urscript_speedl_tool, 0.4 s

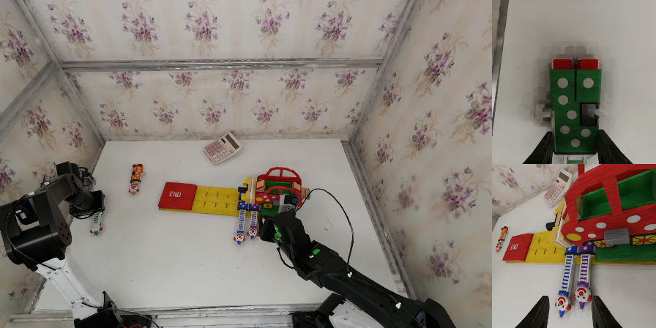R 73 743 399, -34 53 77, 87 49 5, 43. L -545 854 496, -7 97 25, 96 0 28, 42. Camera 878, 1 76 65, 100 -1 0

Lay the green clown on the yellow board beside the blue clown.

speedl(in_tool([-0.029, -0.043, -0.004, 0.40, -0.36, 0.42]), a=5) # right
rq_move(142) # right
speedl(in_tool([0.004, -0.001, -0.015, 0.00, 0.00, 0.00]), a=5) # left
rq_move(255) # left
